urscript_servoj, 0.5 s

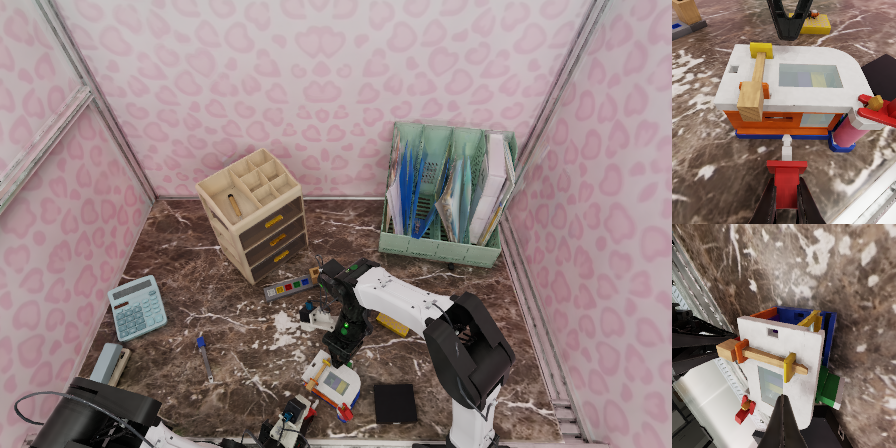R joints 42 106 76 -68 -27 -17, 177 -46 94, -41 26 -88, 73 -48 -48, 0. L joints -102 92 21 14 -53 -53, 74 20 40, 71 -49 -50, -55 -83 3, 15. Camera -103 -57 912, 63 2 -77, 1 -100 -1
servoj([0.7298, 1.8522, 1.3231, -1.1913, -0.4783, -0.3044]) # right
rq_move(255) # right
servoj([-1.7828, 1.6013, 0.3747, 0.2358, -0.9304, -0.9286]) # left
rq_move(214) # left

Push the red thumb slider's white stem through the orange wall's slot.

servoj([-1.7597, 1.6191, 0.3497, 0.2920, -0.9322, -0.8890]) # left
rq_move(255) # left
